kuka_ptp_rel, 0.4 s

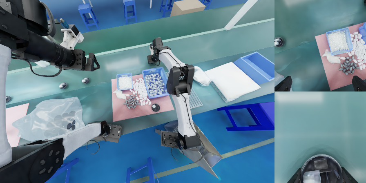R joints 17 157 141 -40 -1 -2, 619 -37 18, 52 17 -83, 32 -95 1, 60. L joints 12 78 97 -84 6 10, 275 273 307, 44 -1 -90, 1 -100 1, 95. Camera 64 8 572, 38 9 -92, 12 -99 -5

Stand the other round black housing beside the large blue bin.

R: PTP_REL {A1 -0.03, A2 -6.60, A3 -3.26, A4 -2.92, A5 0.05, A6 -0.03}
R: GRIP(19.4)
